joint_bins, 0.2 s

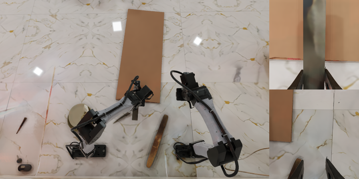R joints 16 82 73 -64 5 16, 299 -233 173, 32 1 -95, 0 -100 -1, 37. L joints -49 111 80 -45 -14 -43, 302 25 64, 34 0 -94, -6 -100 -2, 35. Camera -8 6 1112, 34 3 -94, 0 -100 -3

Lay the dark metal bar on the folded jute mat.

127 128 128 128 125 127 106 135 139 144 126 130 134 0
